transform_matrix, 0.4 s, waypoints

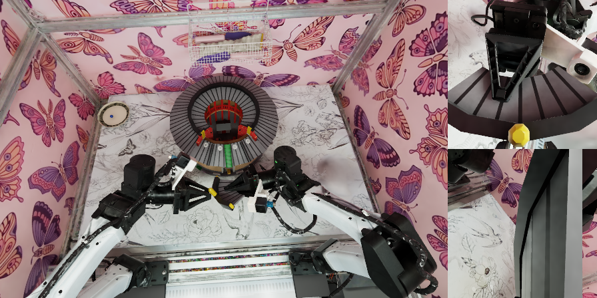R 210 -12 221, -15 98 -11, 59 18 79, 4. L 191 54 257, 1 -95 -30, -71 -21 67, 23. Camera 25 7 869, 44 -2 -90, -6 -100 -1
right matrix: -0.795 0.587 -0.152 0.210 -0.058 0.176 0.983 -0.012 0.604 0.790 -0.106 0.221; gripper: 0.004
left matrix: 0.699 -0.715 0.006 0.191 -0.212 -0.214 -0.954 0.054 0.683 0.666 -0.301 0.257; gripper: 0.023

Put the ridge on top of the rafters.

right matrix: -0.796 0.587 -0.149 0.210 -0.056 0.175 0.983 -0.012 0.603 0.791 -0.107 0.221; gripper: 0.000
left matrix: 0.699 -0.715 0.017 0.196 -0.205 -0.223 -0.953 0.039 0.685 0.663 -0.302 0.252
